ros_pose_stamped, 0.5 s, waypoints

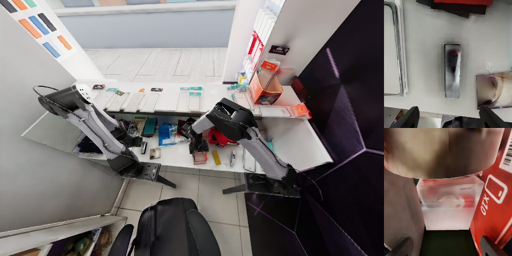R 173 17 92, -21 -7 -98, 22 -98 2, 75. L 188 463 101, 14 2 -99, 16 -99 0, 69. Camera -82 5 803, 53 10 -84, 11 -99 -5
right_pose: {position: {x: 0.1728, y: 0.0173, z: 0.0916}, orientation: {x: 0.988, y: 0.108, z: -0.108, w: 0.024}}
right_gripper: {position: 0.0754}
left_pose: {position: {x: 0.1883, y: 0.4632, z: 0.1015}, orientation: {x: -0.994, y: -0.079, z: -0.072, w: 0.006}}
left_gripper: {position: 0.0687}

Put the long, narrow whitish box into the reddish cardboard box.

right_pose: {position: {x: 0.1980, y: -0.0302, z: 0.1416}, orientation: {x: 0.998, y: 0.033, z: 0.032, w: -0.034}}
right_gripper: {position: 0.0519}
left_pose: {position: {x: 0.1875, y: 0.4636, z: 0.1023}, orientation: {x: -0.994, y: -0.080, z: -0.069, w: 0.005}}
left_gripper: {position: 0.0678}
